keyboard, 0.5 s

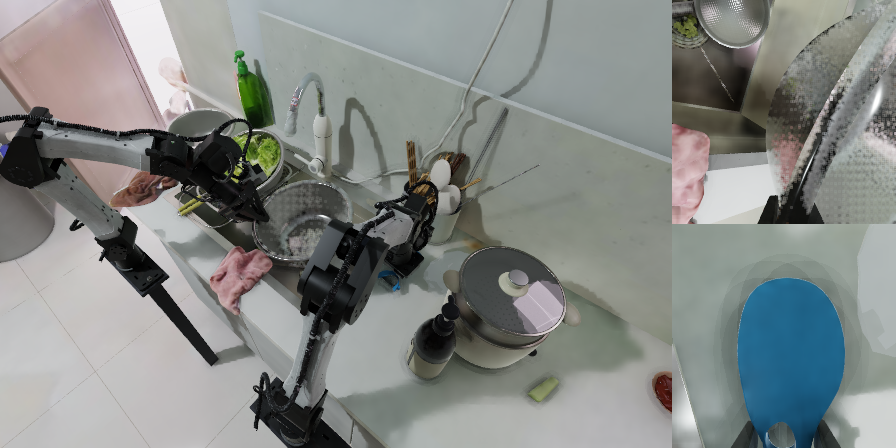R 155 783 490, 15 98 14, 68 0 -73, 32. L -184 652 554, 66 74 -14, 71 -68 -19, 13. Camera 812, -1 77 63, 100 1 0

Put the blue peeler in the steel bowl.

R> a1 r18 s1 x6 L> x13
